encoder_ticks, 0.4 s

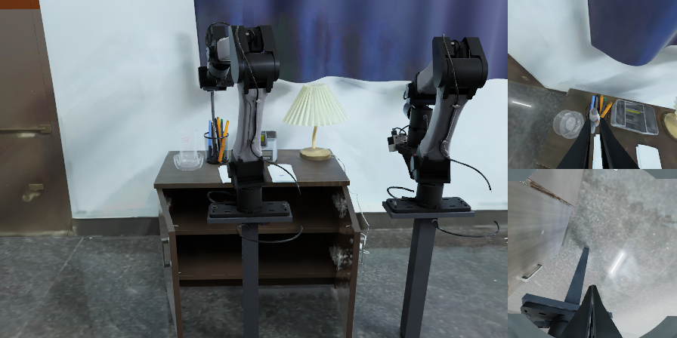R joints -8 65 34 -59 0 -27, 148 -246 224, -1 1 -100, 33 -94 -1, 0. L joints 15 73 62 -20 4 2, 390 329 439, 83 17 -53, 20 -98 0, 13. Camera -1026 257 691, 94 -4 -35, -4 -100 -1
1955,2789,2434,1382,2051,1735,0,2223,2875,2749,1820,2091,2066,13

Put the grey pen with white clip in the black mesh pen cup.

1955,2789,2434,1382,2051,1735,0,2176,2971,2735,1959,1935,1975,11
